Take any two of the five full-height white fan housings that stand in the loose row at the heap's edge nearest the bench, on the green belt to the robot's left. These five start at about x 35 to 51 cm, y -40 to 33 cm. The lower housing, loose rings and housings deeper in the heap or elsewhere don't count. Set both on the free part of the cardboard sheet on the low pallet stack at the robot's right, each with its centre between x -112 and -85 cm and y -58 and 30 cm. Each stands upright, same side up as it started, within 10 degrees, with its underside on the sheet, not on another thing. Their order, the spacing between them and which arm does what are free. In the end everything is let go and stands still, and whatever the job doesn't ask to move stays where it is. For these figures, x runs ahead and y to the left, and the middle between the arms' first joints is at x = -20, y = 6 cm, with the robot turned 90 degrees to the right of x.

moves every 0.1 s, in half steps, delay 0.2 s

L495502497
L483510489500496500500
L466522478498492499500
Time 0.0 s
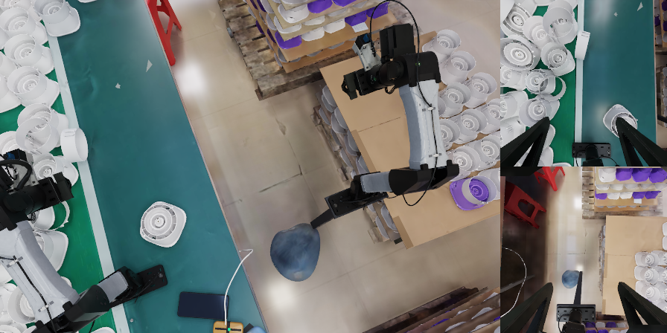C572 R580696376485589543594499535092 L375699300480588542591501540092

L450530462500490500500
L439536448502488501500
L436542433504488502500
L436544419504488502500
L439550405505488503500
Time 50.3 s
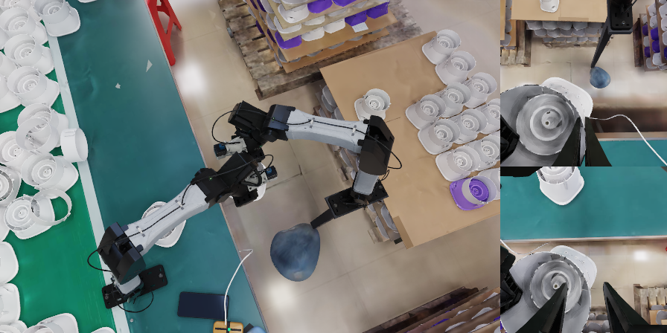C572 R494734335455588484469502595052 L507737307545587519537501407007

R496500503
R496500503
R496500503
R498500504
hold
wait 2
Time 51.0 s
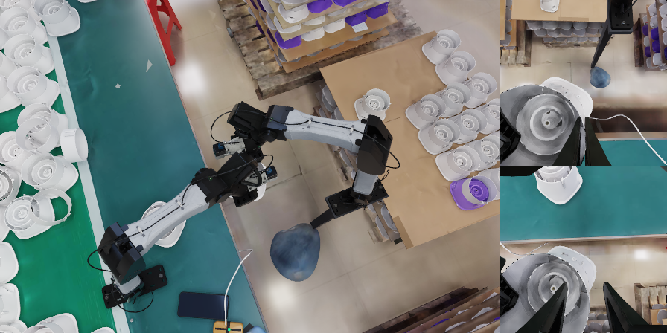C572 R494734335455588484470502595052 L507737307545587519537501407007

R499500502500500500460
R499500502500500500460
R499500502500500500469
R499500502500500500488
R500500500500502500493
R500500500498502499493
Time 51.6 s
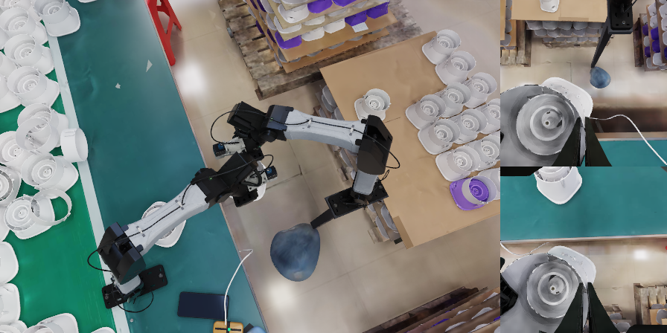C572 R494734335455588484469501595008 L507737307545587519537501407007

R500500500498502499493
L500498500500500500540
L498500499500500500540
L498500499500500500532
R498494499 L496506495497500501509
R498492499 L496506495
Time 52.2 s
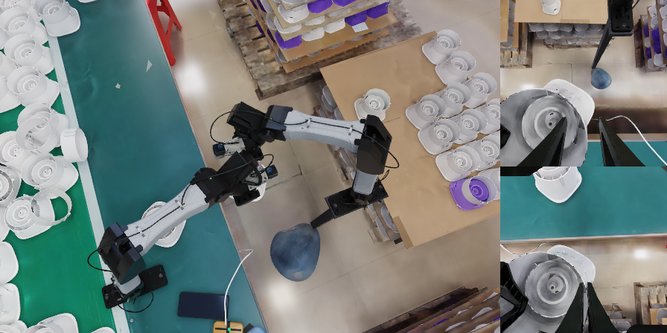C572 R494735335456588485470502595007 L508736307546587520537502407050

R498492499 L494506495
R498492499 L494508495
R498492499 L494508495
R498492499 L497478496500500500500
R498494499 L500448500502500496500
R498492499 L504424502504500493500
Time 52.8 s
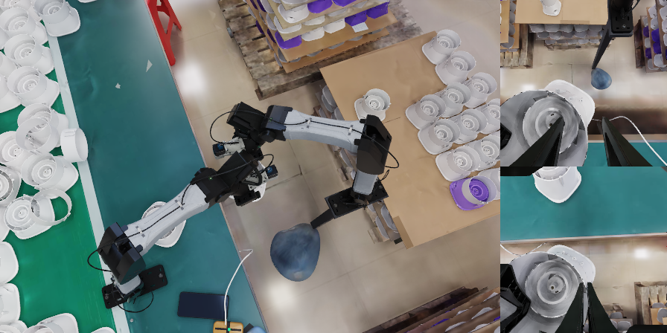C572 R494735335456588485471502596007 L508734308546586521537502407053

R511498506501504503494 L485424494
R523502512501508503494 L465428481
R537506515499512502494 L449426476
R560504527501518503494 L463432481
R571498542503524506494 L475444491504500493500
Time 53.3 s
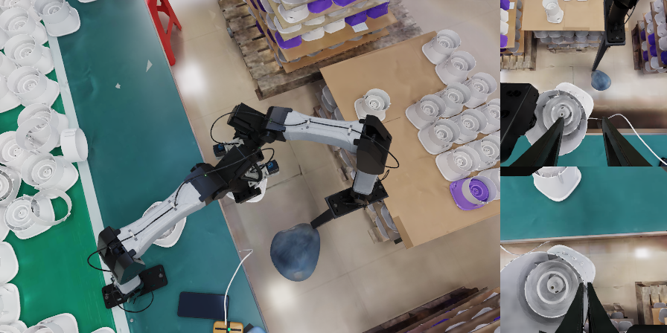C572 R497739335457589485473504596007 L506722306546586521537503407053

R579498548503526506494 L481470492
R558496535503520506494 L480488492
R559502533503520504494 L480490492
R566506534503522504494 L480490492
R579510544503526504494 L480490492
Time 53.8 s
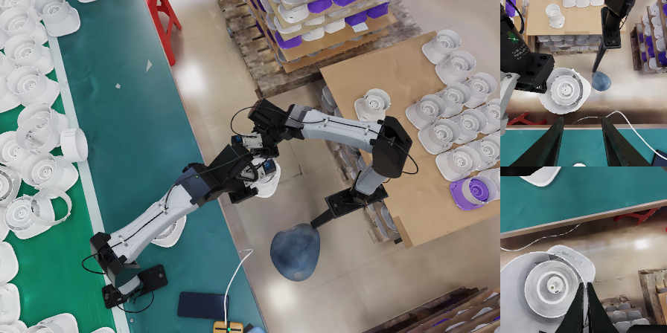C572 R510741342454589491488503599007 L506718306549584523536504407053

R559504533503520504494 L480490492
R560506532503522504494 L484490492
R566510534503524504494 L490494493
R579512539504528502494 L495506493
R558506531504520502494 L498512495
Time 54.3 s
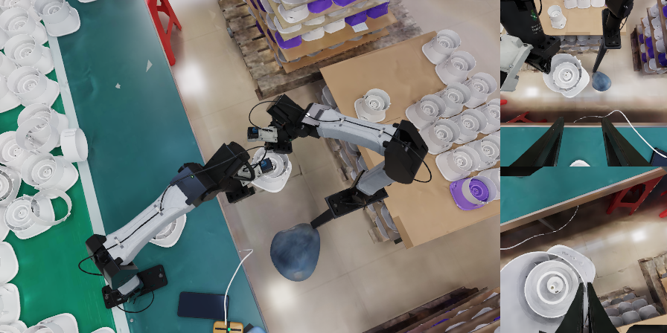C572 R522744348453588498502503600007 L504715306549584524537504407053

R558508528505520503494 L497512496
R565512532503522504494 L497514496
R580518537504526502494 L497514496
R559510526504518502494 L497514496
R558512523504518502494 L497514496
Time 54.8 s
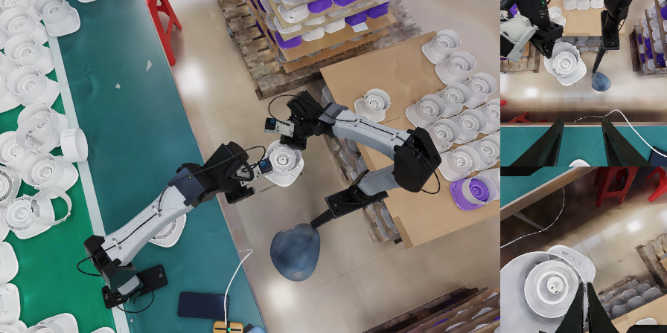C572 R536747356454589507522503598007 L504715306550584523537504407053

R565514527505520503494 L497514496
R578520532505524503494 L497510496
R557512521505516503494 L498508499
R556514518504514502494 L500504500
R563516522504518502494 L498504499
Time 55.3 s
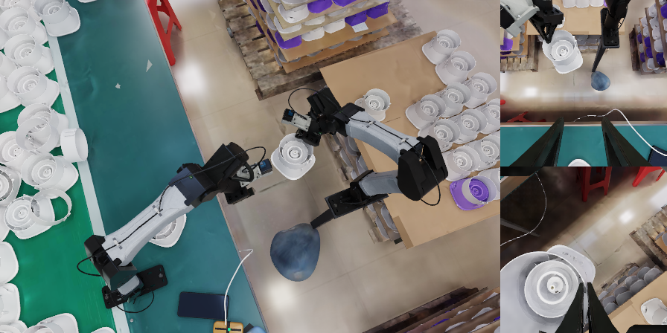C572 R548751361456589515537503593007 L504716305549584522537503407053

R576520527504522502494 L500506500
R554514517504514505494 L500504500
R553514514504514505494 L500504500
R560518515504516505494 L500504500
R573522520505520503494 L500504500
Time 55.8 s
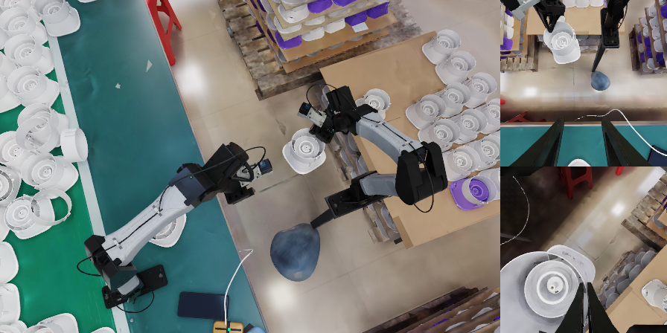C572 R560754366459589522552503586007 L504716305549584522537503407053

R553516512504512502494 L500504500
R553516512504512502494 L500504500
R561520514504516502494 L500504500
R573528516504522502494 L500504500
R551526506499514502494 L500504500
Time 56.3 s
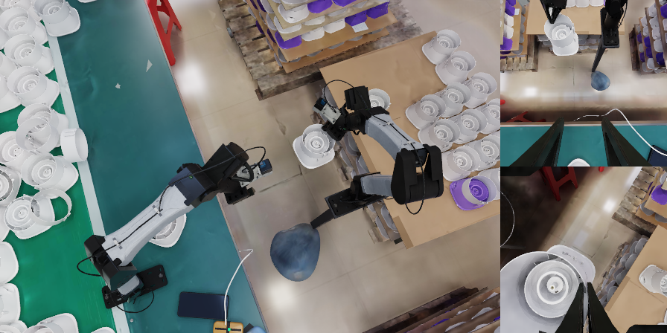C572 R574757371464588530566501575007 L504716305549584522537503407053

R552528505499514502494 L500504500
R559530508499516502494 L500504500
R573534511499522502494 L500504500
R551530502499514502494 L500504500
R550530499499514502494
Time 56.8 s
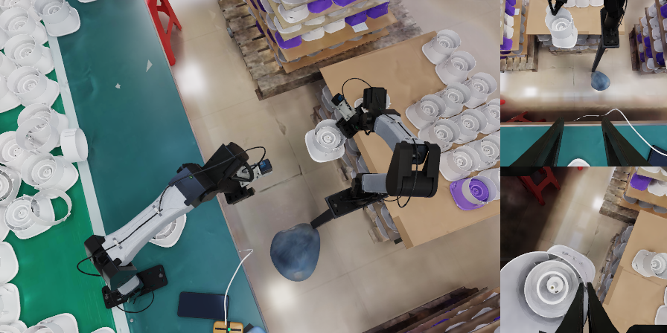C572 R589762376471588537579501561007 L504716305549584522537503407053

R557530503499516502494
R571536506499522502494
R549528501499514502494
R549528501501514503494
R557530503501516503494
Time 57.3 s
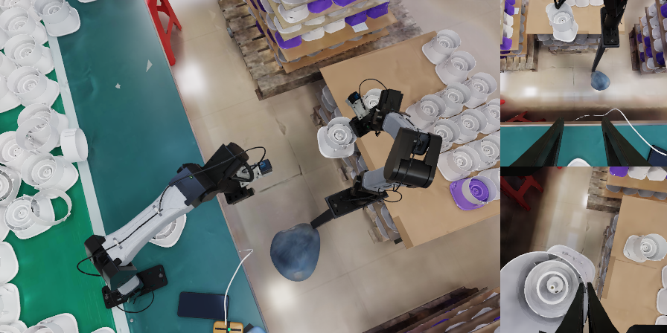C572 R601767378477588541588501548007 L504716305549585522537503407053

R571534506499522502494
R549526501499514502494
R553520507502514501494
R566518516504518500494
R580522519505522498494
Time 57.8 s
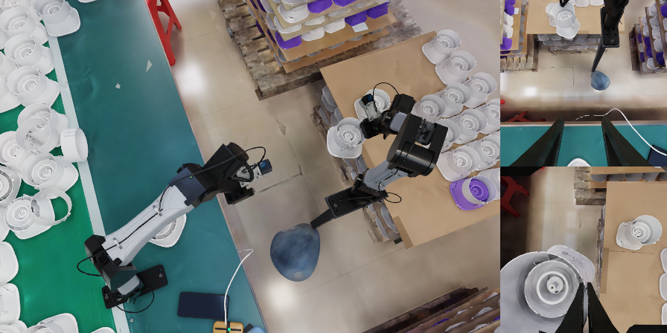C572 R613774378482589542594503533007 L504716305549585522537503407053

R560510520505514498494
R560510518505516498494
R571514519505518498494
R587522519505524498494
R564514516505518498494
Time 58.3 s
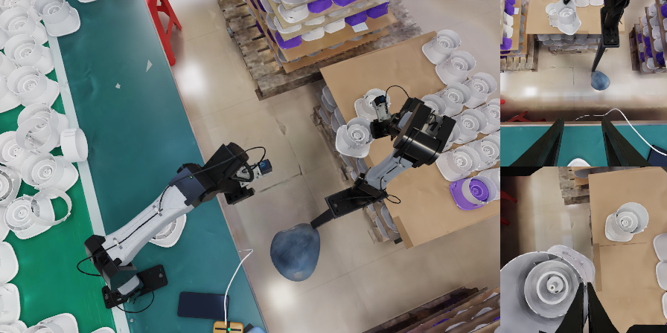C572 R624779380488589545598503521007 L504716305549585522537503407053

R563516513505518498494
R570520512503522499494
R587526511503526499494
R565518509503520499494
R567518506504520497494
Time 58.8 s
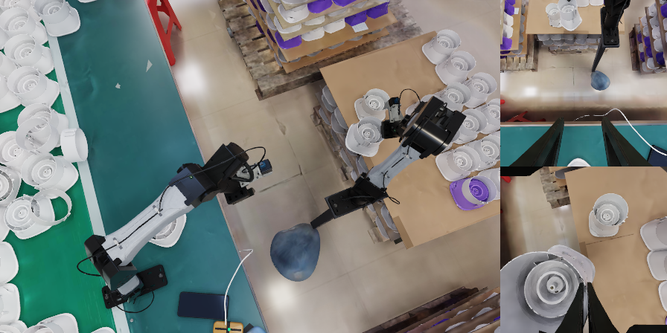C572 R638785382495588547600503505007 L504716305549585522537503407053

R573524507504522497494
R588530505502528496494
R567522501501522498494
R568522500501522498494
R574528501501522498494
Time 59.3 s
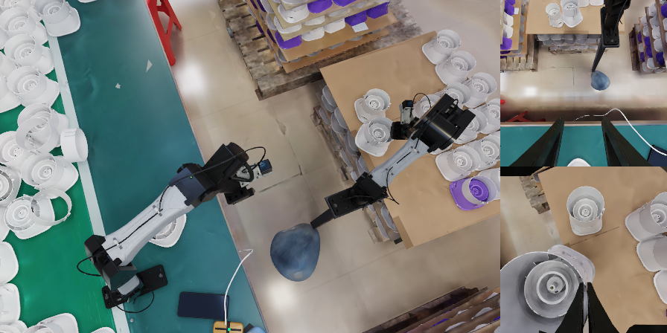C572 R650791382502588547600503491007 L504716305549585522537503407053

R587536498502526496494
R567526497502522496494
R564528495501522498494
R568534495501522498494
R582542494502526496494
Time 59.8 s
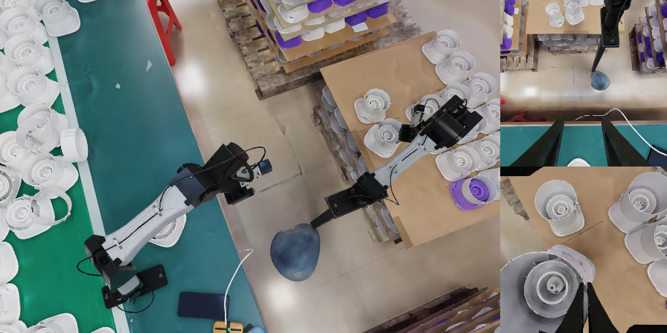C572 R661797382508588546598503479007 L504716305549585522537503407053

R565532489499522497494
R558538488499522497494
R561544491501522498494
R570558487501526498494
R553544485501522498494
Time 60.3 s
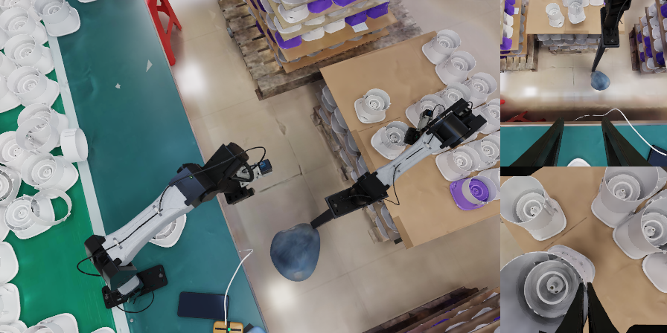C572 R672807381515588545594502465007 L504716305549585522537503407053

R539542486499520497494
R531546492501518498494
R525550495501514498494
R515550492498510499494
R513538493499506497494
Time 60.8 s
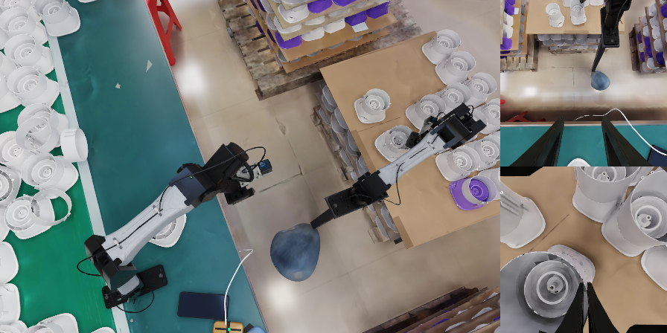C572 R678818380520588543589502455007 L504716305549585522537503407053

R517530498
R517522498
R515522497
R514520498500502496540
R514522498498502495540
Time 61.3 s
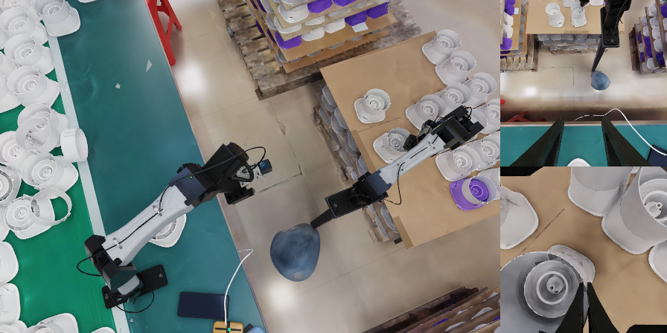C572 R678821379519588543588503453007 L504716305549585522537503407053

R506518492496502498525
R506510492
R508506493
R506506492
R516478499498502495500
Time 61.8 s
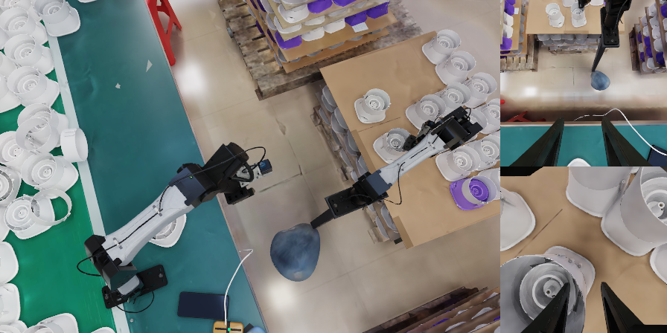C572 R678823380520588543588503453045 L504716305549585522537503407053

R524450506502502492500
R535422511503502490500
R539420516505502487500
R536408512505502487500
R521414502502502492500
R514416498499502493500
R511434497500502491500
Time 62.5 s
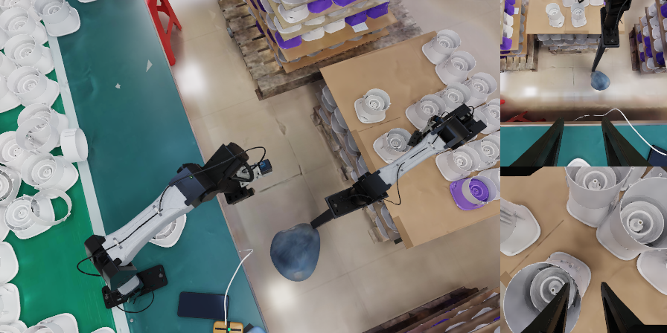C572 R682813382521587544588502453045 L504716305549585522537503407053

R506446492499502493500
R499458488
R499456488
R504454493
R506456492
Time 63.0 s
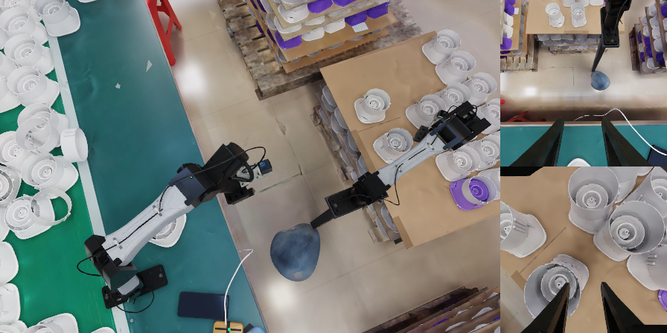C572 R683804383522586545588501453045 L504716305549585522537503407053

R505462491
R501464489
R503464490
R503464490
R503470490
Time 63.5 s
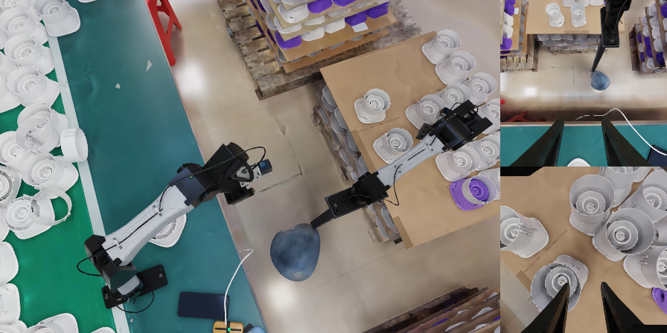C572 R683800383523586545588501453045 L503716305549585522537503407053

R502476492
R501480489
R501482489
R501482489
R501482489
R501482489
R501482489
R501482489
R504484493
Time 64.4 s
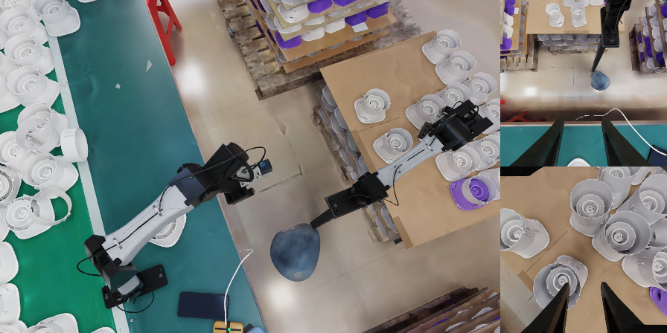C572 R683798383523586545588501453045 L503716305549585522537503407053

R503490495
R500498496
R498502495
R498502495
hold
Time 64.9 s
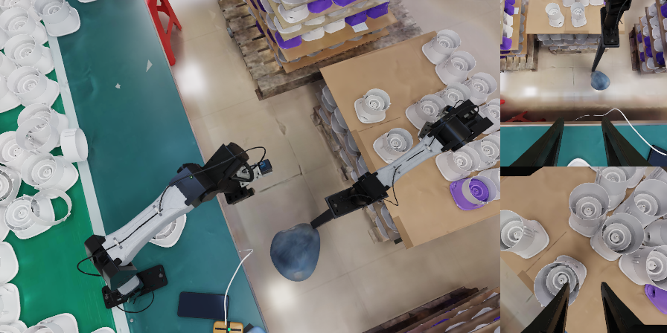C572 R683796382525586544588499452045 L504716305549585522537503407053

hold
hold
hold
hold
hold
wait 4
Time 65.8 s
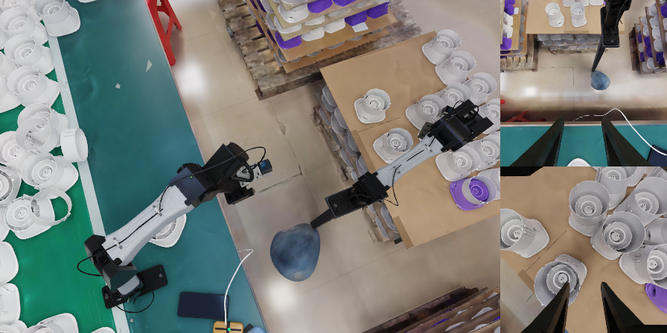C572 R683796382525586544588499452045 L504716305549585522537503407053

hold
hold
hold
hold
hold
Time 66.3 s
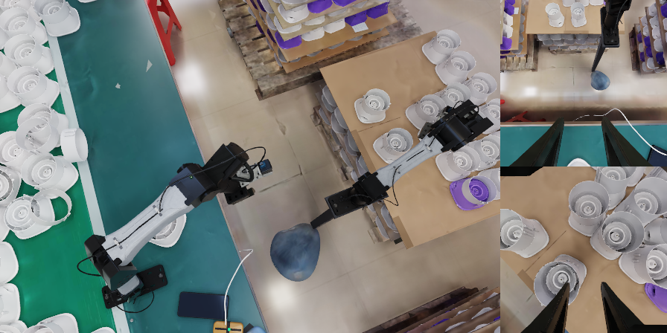C572 R683796382525586544588499452046 L504716305549585522537503407053

hold
hold
hold
hold
hold
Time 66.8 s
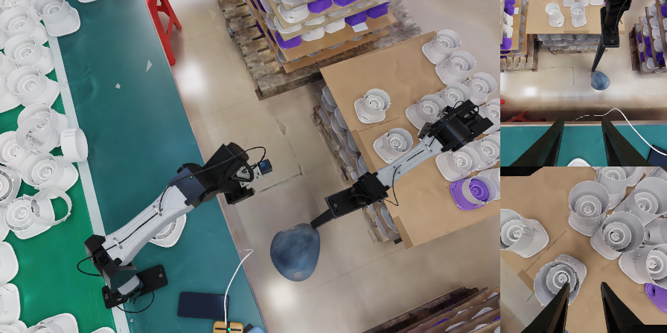C572 R683796382525586544588499452046 L504716305549585522537503407053

done
